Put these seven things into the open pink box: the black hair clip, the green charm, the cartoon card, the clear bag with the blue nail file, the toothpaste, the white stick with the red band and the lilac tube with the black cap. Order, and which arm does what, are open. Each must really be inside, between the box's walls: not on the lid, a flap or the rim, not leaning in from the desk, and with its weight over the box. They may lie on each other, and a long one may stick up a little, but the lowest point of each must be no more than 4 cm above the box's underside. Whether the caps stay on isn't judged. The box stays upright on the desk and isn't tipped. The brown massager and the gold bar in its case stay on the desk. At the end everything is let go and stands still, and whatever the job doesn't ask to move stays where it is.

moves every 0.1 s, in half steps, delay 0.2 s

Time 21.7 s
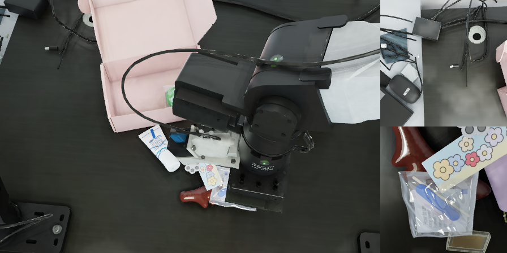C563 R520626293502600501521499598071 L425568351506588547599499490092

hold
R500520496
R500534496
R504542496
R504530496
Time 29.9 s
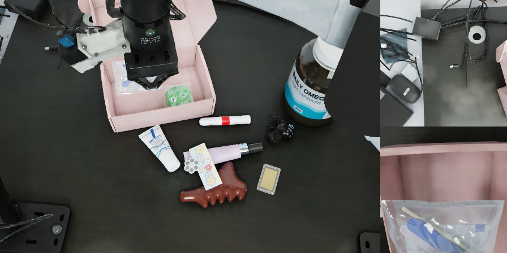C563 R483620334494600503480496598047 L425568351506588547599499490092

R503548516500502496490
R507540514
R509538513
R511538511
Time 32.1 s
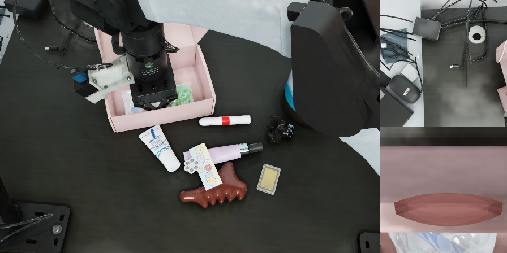C563 R483638334501600499479501598047 L425568351506588547599499490092

R505504510
R505504510
R505504508
R505504508
R505504508
R505504508
R505504508
R505504508
R504504506
R504504506
R504502504
R504502502
R504504502
R504502502500500498514
R504502502500500498512
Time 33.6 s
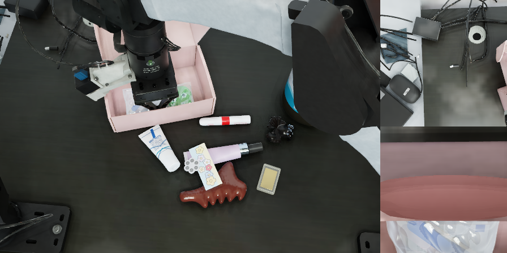C563 R483639335500600499479501598047 L425568351506588547599499490092

R502502502500500498510
R502502502
R502502502
R502502502
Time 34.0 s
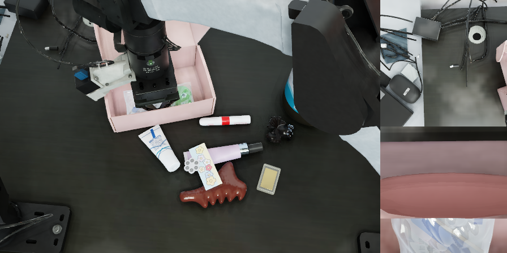C563 R483638335500600499479501598057 L425568351506588547599499490092

R496478506502500502500
R491452511504500504500
R489418511504502506500
R484390507505502508500
R482402505511510517500
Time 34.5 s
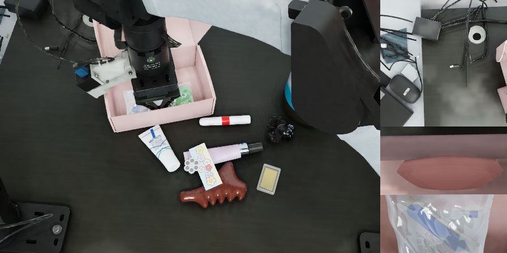C563 R484636336502600499480501598057 L425568351506588547599499490092

R482430505518520527500
R497436490513532519484
R507406480509542515484
R504396472511550517492
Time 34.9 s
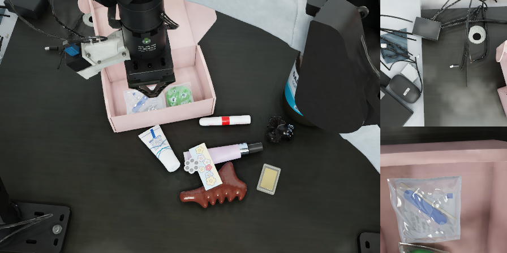C563 R482629338497600503485497599054 L425568351506588547599499490092

R511404459509554517500
R513424455502548506500
R505438454498540498500
R507454447495540490500
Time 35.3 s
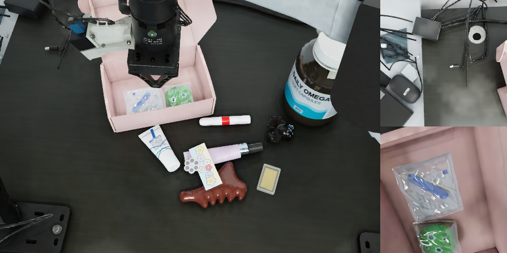C563 R486621335494600507508494599042 L425568351506588547599499490092

R501466448497544490500
R506486441499550490500
R510494439501554492500
R520494435504556494500
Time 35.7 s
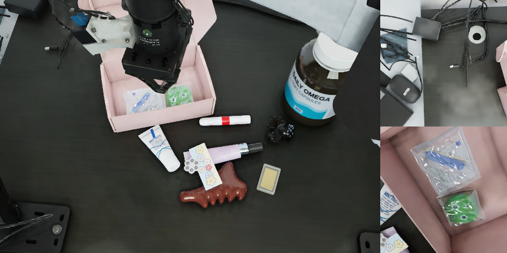C563 R489615328503600503527496596042 L425568351506588547599499490092

R524478432508558499500
R520460435514558505500
R518450435516558507500
R518454435516558507500
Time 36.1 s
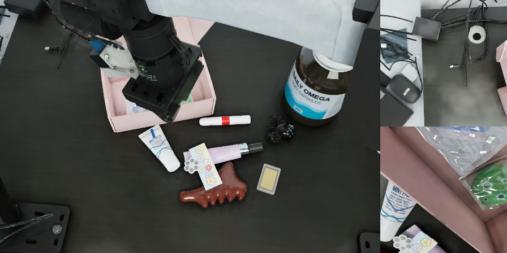C563 R493622319514599499550494586042 L425568351506588547599499490092

R520464435516560505500
R522470436516560505500
R522474440518558505500
R513470459514544507500
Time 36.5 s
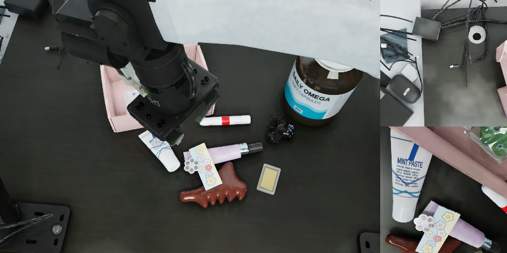C563 R497620309517599501571487569042 L425568351506588547599499490092

R512476465514540507500
R512484471514538507500
R514486467514534507500
R508480473512526507500
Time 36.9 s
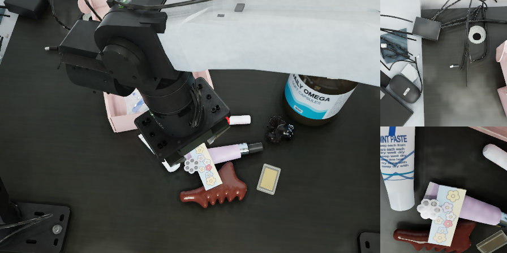C563 R501622302519598501584483551042 L425568351506588547599499490092

R505478482511518509500
R501480488511514509500
R503482490511512507500
R501484488509510507500
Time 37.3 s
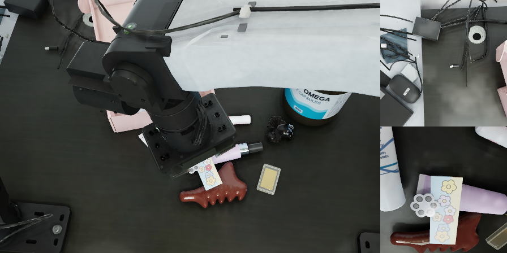C563 R503625300521598502590480539042 L425568351506588547599499490092

R501484488509508507500
R501486488509508507500
R499480488509506509500
R497474490509502509500
